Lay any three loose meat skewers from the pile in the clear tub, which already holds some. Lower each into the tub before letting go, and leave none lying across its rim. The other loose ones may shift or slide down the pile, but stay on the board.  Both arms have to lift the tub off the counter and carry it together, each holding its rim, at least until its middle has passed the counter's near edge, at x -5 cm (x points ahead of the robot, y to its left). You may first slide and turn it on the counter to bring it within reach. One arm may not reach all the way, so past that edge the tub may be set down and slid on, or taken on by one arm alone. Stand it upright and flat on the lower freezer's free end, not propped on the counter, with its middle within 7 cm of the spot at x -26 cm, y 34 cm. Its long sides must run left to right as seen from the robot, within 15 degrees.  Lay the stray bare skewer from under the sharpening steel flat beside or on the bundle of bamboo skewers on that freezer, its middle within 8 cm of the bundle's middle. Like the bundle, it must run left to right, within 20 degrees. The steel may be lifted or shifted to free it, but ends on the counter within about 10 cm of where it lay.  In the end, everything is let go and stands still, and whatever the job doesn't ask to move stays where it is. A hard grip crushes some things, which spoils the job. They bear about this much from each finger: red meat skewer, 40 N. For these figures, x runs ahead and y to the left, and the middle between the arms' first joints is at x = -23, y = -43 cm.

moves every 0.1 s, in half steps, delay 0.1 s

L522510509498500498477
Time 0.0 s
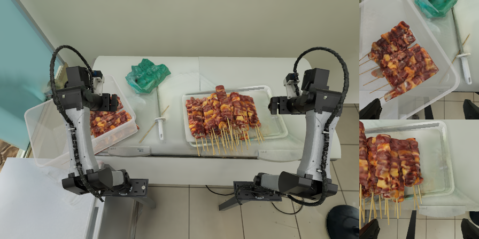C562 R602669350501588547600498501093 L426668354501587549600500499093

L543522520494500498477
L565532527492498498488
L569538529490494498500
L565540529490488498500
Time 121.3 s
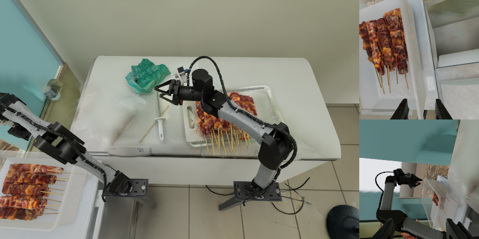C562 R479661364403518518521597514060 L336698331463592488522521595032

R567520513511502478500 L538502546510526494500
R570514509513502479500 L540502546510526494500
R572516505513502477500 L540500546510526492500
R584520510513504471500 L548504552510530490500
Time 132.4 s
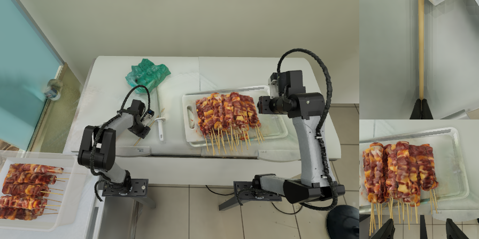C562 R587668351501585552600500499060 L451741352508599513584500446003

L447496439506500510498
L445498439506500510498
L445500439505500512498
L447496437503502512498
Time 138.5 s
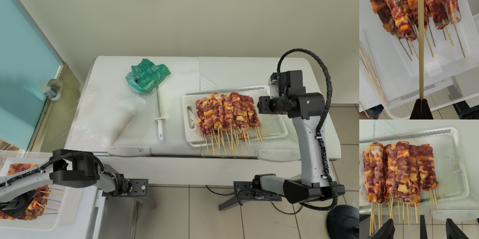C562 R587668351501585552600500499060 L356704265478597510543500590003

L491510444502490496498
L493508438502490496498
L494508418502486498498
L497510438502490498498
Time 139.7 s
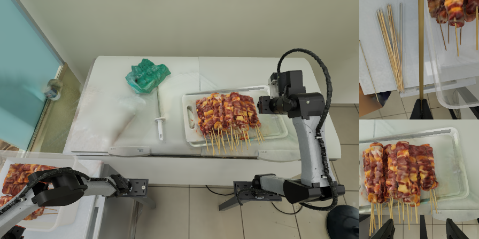C562 R587668351501585552600500499060 L357708232478597506523500597003

L501544446500494498498
L494552450498494500498
L497566440498490498498
L500558452500492498498
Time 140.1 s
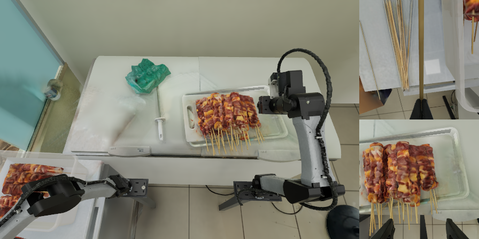C562 R587668351501585552600500499060 L358714223479598505518499598003

L502572460500492496498
L499582468500496496498
L498598466500496494498
L499582472500496494498
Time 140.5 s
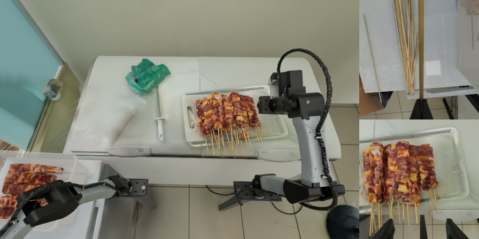C562 R587668351501585552600500499060 L358722217479598504513499599003

L499584472498496494498
L499586474498496494498
L499600470498496494498
L503588478500496492498
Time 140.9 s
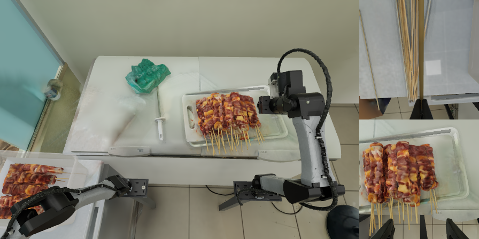C562 R587668351501585552600500499060 L358733213480598503512499599003

L505588482500496494498
L503582482
L503584484
L505584486
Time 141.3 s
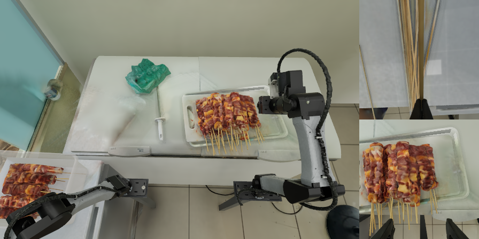C562 R587668351501585552600500499060 L358743210481598503510499599003

L504568490
L504556494
L506550496
L508550500
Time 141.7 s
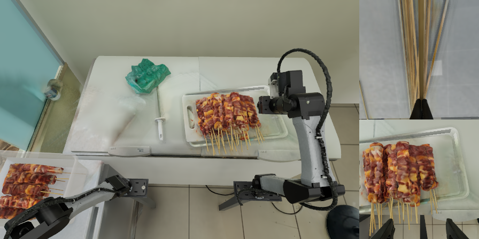C562 R587668351501585552600500499060 L357750208481598502510500600003

L510552502500498494498
L510550504502498494498
L510548504502498494498
L510546504502498494498
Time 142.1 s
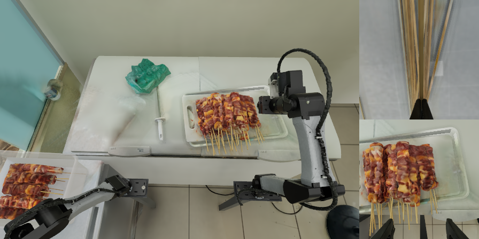C562 R587668351501585552600500499060 L357754208480598502510500600003

L512546507502498494498
L512540507502498494498
L512534507502498494498
L512530507502498494498
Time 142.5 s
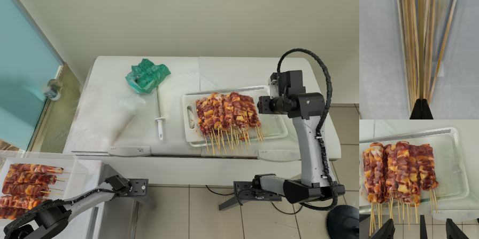C562 R587668351501585552600500499060 L357756208480598501510501600003

L514530509504498492498
L514530509504498492498
L514530509504498492498
L512526509504498494498
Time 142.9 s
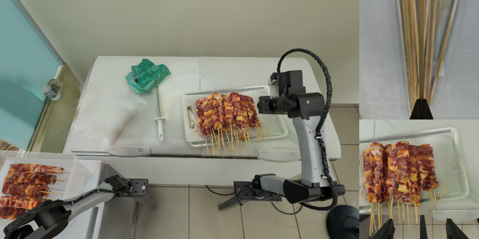C562 R587668351501585552600500499060 L357758208481598501510501600003

L508516506
L502504502
hold
hold
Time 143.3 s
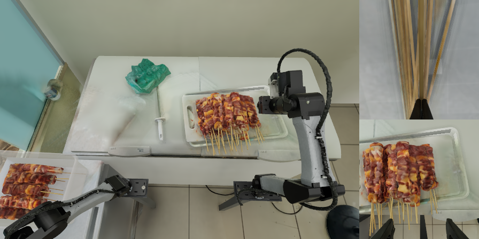C562 R587668351501585552600500499060 L359760209483599503509499600003

hold
L500504498
L498510498
L500512500
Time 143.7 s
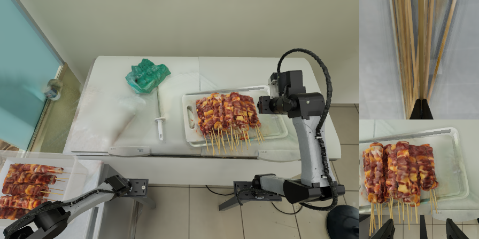C562 R587668351501585552600500499060 L359760208483598503509499600003

L500516500
L502518502
L502514502
L502516502
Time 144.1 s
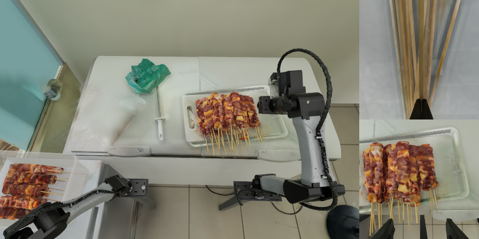C562 R587668351501585552600500499060 L358762208483598502509499600003

L502518502
L502516502
L502518502
L502518502
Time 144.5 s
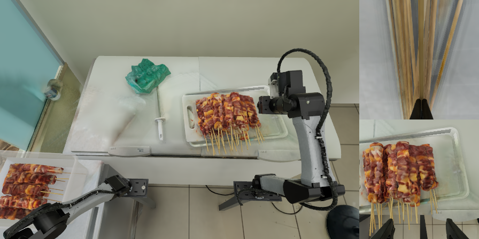C562 R587668351501585552600500499060 L358764208483598502509499600003

L500514502
L502516502
L502520502
L504520504
